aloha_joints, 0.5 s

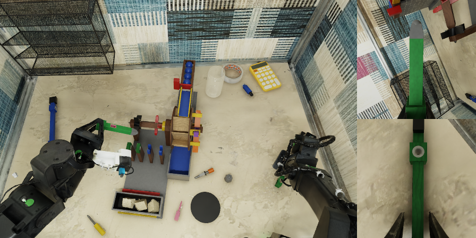R joints -19 80 31 -11 8 15, 274 -427 24, 41 -30 -86, -60 -80 -1, 33. L joints -36 58 45 -6 -21 105, 324 152 269, 92 -22 -32, -20 42 -88, 20. Camera 19 -46 827, 49 -2 -87, -5 -100 -1
[-0.621, 1.007, 0.783, -0.105, -0.370, 1.824, 0.22, -0.338, 1.389, 0.542, -0.197, 0.132, 0.269, 0.36]

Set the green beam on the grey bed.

[-0.621, 1.007, 0.783, -0.105, -0.370, 1.824, 0.00, -0.340, 1.394, 0.545, -0.207, 0.130, 0.258, 0.36]
